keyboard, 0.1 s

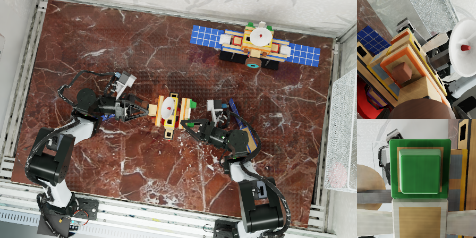R 19 1197 195, -93 1 38, 0 100 -2, 31. L -105 1195 242, 99 -2 -13, -8 -87 -49, 51. Camera 1361, 0 98 17, 100 0 0

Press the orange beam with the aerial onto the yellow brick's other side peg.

R> x31 L> x40
